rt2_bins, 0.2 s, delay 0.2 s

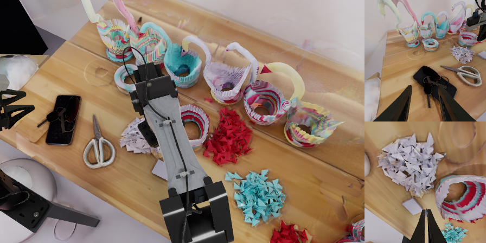R 327 29 81, 3 1 -100, 89 -46 2, 7. L 224 395 125, 81 -37 -46, -41 -91 1, 50. Camera 112 -144 778, 36 20 -91, 48 -88 0

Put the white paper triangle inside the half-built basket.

0 141 122 129 129 127 129 255 128 128 128 128 128 128 116
